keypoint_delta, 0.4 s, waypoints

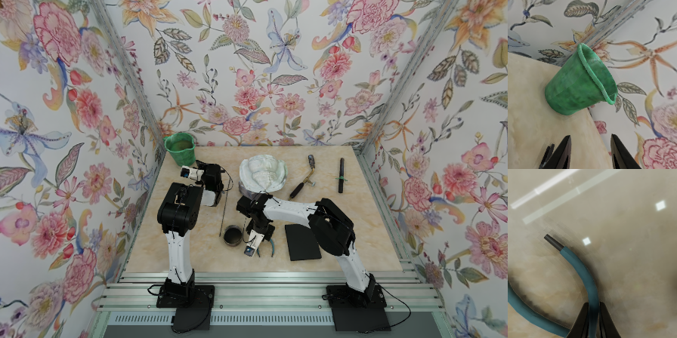R 23 885 346, -3 99 -10, -90 2 44, 9. L -270 760 652, -62 11 77, 43 -78 45, 34. Camera 901, 0 77 64, 100 0 0

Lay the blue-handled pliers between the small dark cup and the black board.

R500498500491500506507499498 L500500500498503498502496502
